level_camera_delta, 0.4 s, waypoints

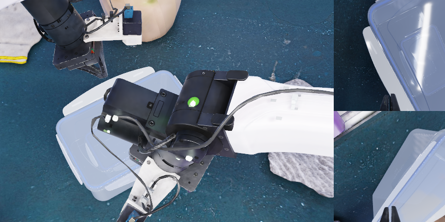R -5 606 261, -16 96 23, -85 -26 46, 0. L -114 604 434, 37 92 -10, 5 -12 -99, 0. Camera 731, 0 86 50, 100 0 0

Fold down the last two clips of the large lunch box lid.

R497501503506501500500 L504507494493503500500
